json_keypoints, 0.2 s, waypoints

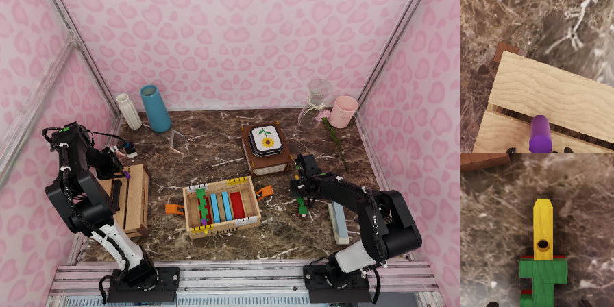R 299 -233 26, 37 0 -93, 1 -100 0, 51. L 329 420 140, 14 -31 -94, -90 -44 1, 32. Camera -136 20 940, 55 1 -83, -1 -100 -2
{"right": {"points": [255.0, -232.9, 137.9, 298.6, -196.9, 26.3, 299.2, -268.2, 26.3]}, "left": {"points": [312.2, 456.5, 252.7, 305.2, 408.2, 140.0, 352.0, 430.8, 139.4]}}

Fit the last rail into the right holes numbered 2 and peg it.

{"right": {"points": [257.9, -230.6, 130.4, 303.4, -193.8, 19.7, 304.0, -265.4, 19.2]}, "left": {"points": [311.6, 450.5, 248.6, 306.1, 403.4, 135.3, 352.9, 425.8, 135.6]}}
